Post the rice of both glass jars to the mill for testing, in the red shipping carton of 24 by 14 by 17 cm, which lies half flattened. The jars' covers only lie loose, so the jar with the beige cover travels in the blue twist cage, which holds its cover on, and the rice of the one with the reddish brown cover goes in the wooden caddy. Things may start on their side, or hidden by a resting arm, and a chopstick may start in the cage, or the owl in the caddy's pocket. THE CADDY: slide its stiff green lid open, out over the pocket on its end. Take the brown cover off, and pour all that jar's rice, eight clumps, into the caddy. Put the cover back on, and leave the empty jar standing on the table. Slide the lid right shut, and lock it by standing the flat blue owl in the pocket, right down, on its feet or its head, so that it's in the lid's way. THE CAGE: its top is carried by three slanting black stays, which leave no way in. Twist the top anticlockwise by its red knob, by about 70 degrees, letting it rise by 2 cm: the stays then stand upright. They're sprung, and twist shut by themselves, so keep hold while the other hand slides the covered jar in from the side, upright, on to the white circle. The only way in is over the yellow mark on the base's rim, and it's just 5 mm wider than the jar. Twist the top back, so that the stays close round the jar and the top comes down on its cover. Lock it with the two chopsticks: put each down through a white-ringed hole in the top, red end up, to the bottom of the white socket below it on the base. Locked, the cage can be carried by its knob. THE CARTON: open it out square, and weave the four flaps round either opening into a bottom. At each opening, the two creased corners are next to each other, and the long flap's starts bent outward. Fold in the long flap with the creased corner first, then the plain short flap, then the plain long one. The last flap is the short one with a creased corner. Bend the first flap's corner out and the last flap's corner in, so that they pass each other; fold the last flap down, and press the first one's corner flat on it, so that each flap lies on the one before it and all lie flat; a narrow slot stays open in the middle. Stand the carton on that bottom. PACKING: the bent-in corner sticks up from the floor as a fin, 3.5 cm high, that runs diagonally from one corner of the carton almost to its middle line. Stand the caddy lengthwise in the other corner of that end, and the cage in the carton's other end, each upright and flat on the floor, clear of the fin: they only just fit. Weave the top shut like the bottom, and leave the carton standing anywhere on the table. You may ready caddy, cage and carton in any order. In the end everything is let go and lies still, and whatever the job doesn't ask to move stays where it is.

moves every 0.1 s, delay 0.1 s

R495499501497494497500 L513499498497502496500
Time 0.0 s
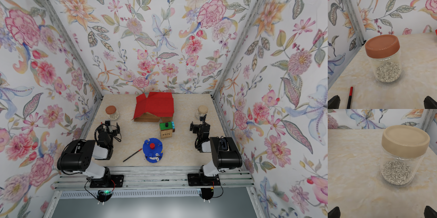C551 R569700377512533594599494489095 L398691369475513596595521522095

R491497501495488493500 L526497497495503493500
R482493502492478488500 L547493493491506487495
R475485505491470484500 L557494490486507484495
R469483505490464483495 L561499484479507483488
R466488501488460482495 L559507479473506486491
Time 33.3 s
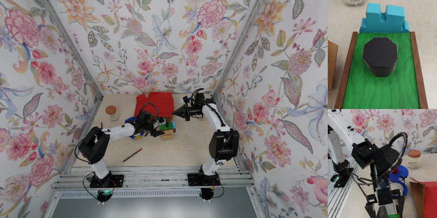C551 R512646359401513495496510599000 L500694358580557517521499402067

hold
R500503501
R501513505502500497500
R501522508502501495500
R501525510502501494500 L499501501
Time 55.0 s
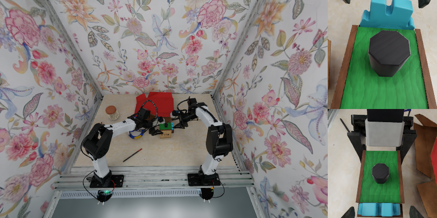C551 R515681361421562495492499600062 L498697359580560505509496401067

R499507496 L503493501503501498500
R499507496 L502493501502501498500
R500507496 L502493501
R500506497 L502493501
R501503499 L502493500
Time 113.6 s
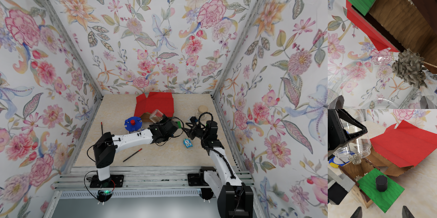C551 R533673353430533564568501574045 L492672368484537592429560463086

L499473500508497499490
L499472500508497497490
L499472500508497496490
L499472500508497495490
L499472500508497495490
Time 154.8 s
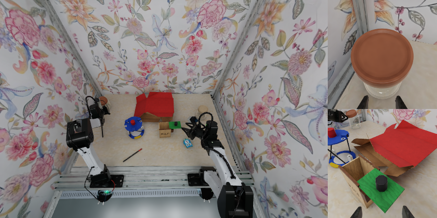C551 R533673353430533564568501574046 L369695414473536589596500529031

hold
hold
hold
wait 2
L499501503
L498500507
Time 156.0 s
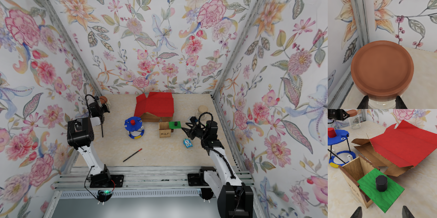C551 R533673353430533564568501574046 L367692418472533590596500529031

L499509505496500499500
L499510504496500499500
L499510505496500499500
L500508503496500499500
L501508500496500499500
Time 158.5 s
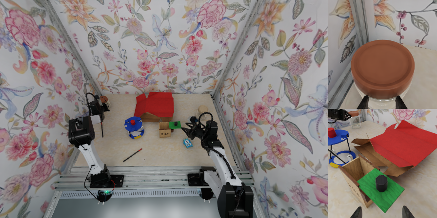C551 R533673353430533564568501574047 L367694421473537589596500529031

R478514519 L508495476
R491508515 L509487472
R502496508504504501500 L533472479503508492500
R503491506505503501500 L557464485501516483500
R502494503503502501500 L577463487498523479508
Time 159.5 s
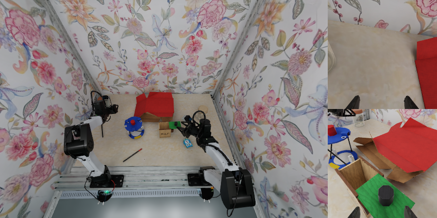C551 R526677357428533560564501576050 L402687409515551585598478496053

R502498501 L587471469497536496518
R502498501 L587471465499538499512
R502498501 L585473461501539501519
R502499501 L583474458503540503513
L581477453505541504514
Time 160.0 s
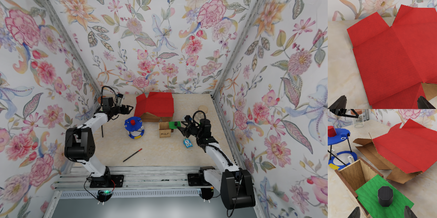C551 R526676358428533561565501576050 L435680400550554568586475456083

R501501501 L579479449507542505508
L576484445509543505505
L573489443510543505500
L568497439511543505500
L564504437511543505500
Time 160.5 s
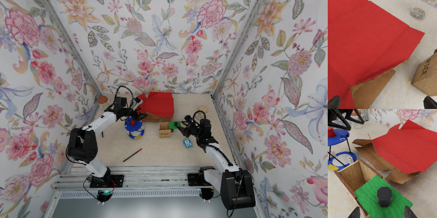C551 R526676358428532562565501576050 L465677383574556539555485418094

L552512441509538504500
L543518446507534503500
L530520458505526502500
L522521464502521502500
L512515474500514501500
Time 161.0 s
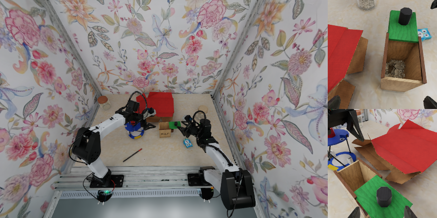C551 R526676358428532562566501575050 L484682366581558513517499401094

L506510480498509500500
L502507485497506499500
L502506486496505499500
L502506486495504499500
L502506486495504499500
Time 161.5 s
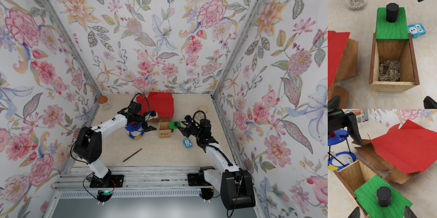C551 R526676358428532562566501575050 L486683364580559510510503401094

L502506487495504499500
L502506487495504499500
L502506487495503499500
L502505487495503499500
L502505487495503499500
L502505487495503499500
L502505487495503499500
L502504487495503499500
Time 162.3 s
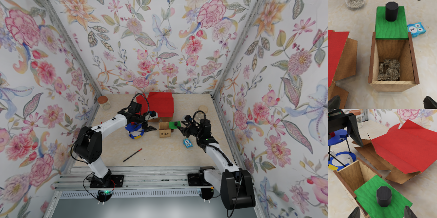C551 R526676358428532562566501575050 L486684363580559509509503400094

L502504488496503499500
L501502491497502499500
L501501494498502499500
L501500495
L501500495
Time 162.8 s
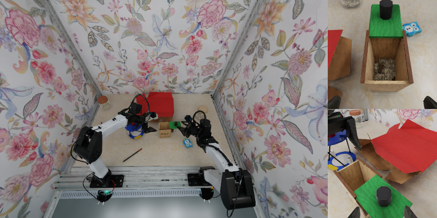C551 R526676358428533562566501575050 L487685361581559506508500400094

L501500495
L501500496
L501500496
L501500496
L501500496
L501500496
L500500496
L500500497
L500500498
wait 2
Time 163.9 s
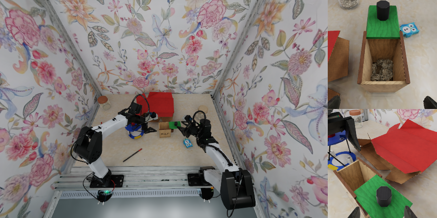C551 R526676358428533562566501575050 L487685361581558505506499400094

hold
R495506505 L508509499
R491512509 L516517500500499500500
R487516513500501500500 L523524501
R485513514 L525526506500497500500
R486504515504502500500 L522520511502495500500
R487499515504502501500 L519514513503495499500
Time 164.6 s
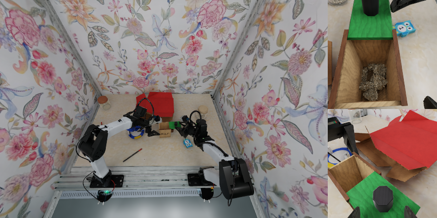C551 R523683361429535561566503575050 L494692358581559500503496400094

R491496511504502501494 L512506513504495499494
R495496507502501501494 L506502512503495499494
R497497503501501500488 L502500511503495500488
R497497502501500500488 L500500509502496500488
R497497501501500500490 L500501508502496501488
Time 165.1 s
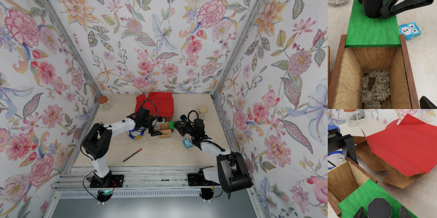C551 R521684364430533563567501574038 L498695359582558502505497400082

R497497501 L500501507502497501491
R497497501 L500501506501497500495
R497497500 L500501505
R497497500 L500501505
R497497500 L500501505
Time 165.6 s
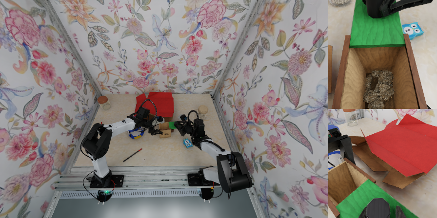C551 R521684364430533564568501574031 L497695360581558503506498400071

R497497500 L500501505
R497497500500499500494 L500500505501498500494
R497497500500499500494 L500501505501498500494
R498497501500499500488 L500501505501498500488
R499497501500500500488 L500501504501498500488
R499498501500500500488 L500501504501498501494
R499497502500500500494 L499501504501498501494
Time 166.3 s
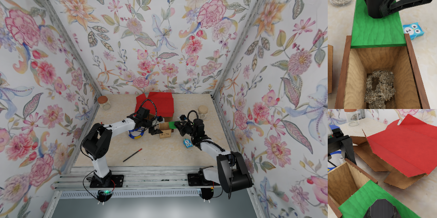C551 R521684364430533563567501574022 L498695360581558504506498400067

R499497501500500500494 L499501504501498501494
R499498502500500500494 L499501504501498500504
R499498502500500500504 L499501504
R491495497501496501500 L504497503502500499500
R483493493501492503500 L508493502503501497500
R473492491501491503500 L509492502504502496500
R465490490502490503500 L511490501504502496500
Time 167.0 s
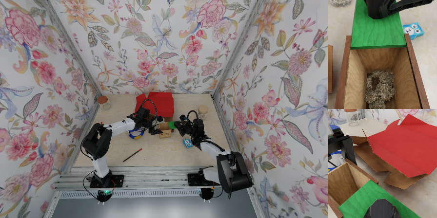C551 R520684364430533563567501574022 L498695360581558504506498400067

R461489490502490503500 L511490501504502496500
R461489491502491503500 L511490501504502496500
R465489492502492504500 L510490502504502496500
R468488494502493504500 L509490503504502496500
R466488494501493504500 L511490501504502495500
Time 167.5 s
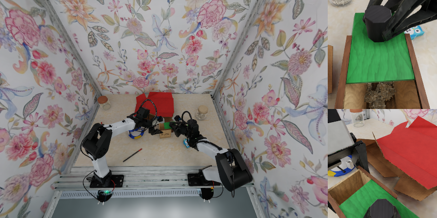C551 R511683363429533562566500575022 L497695360581558504506498400067

R464488492501492504500 L512490500504502495500
R464488491501491504500 L514490497503503495500
R463488489501489505500 L516490495503504495500
R461488487501488505500 L518489493503504495500
R459487486501487506500 L520489492503505495500
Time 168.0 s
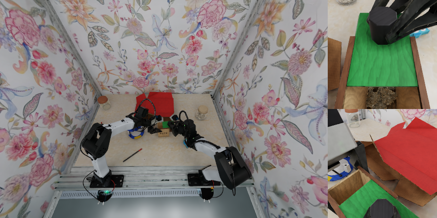C551 R509683364432533565569498573022 L495695362581558507508500400066

R457487484501486506500 L522488491502505494500
R455486483501485506500 L523487490502505494500
R454486482501485507500 L525487489503505494500
R454486481501484507500 L527486488503506494500
R455486480501483507500 L528486488503506494500
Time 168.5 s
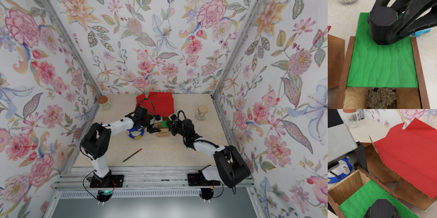C551 R507683365433533566570497572022 L494695363581558507508500400066

R456486480501483508500 L528486487502506494500
R467491485500487506500 L523492489501504496500
R477497490499492504500 L517497490499502499500
R481499492498494503524 L515499491498501499500
R485500494498496502524 L513501491498500500500
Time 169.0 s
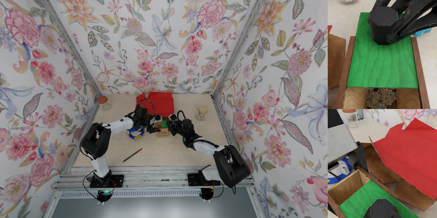C551 R507683366434533568571497570026 L494695363581558507509500400066

R482501491497493503516 L514501490498501500523
R475502485497489504500 L514501490499502500523
R479501488497490503500 L511501492499501500514
R490499495499495502500 L500502502
R493499497499496501500 L497503503498498501500
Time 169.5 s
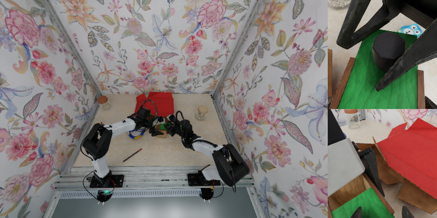C551 R504683364433533566570499572045 L499694359582557504505500400088

R493499497499496501500 L496503504
R504489487499496501500 L496503504
R515479477499496501500 L496503504
R525471468499496501500 L496502504
R531469464499497500500 L496502503
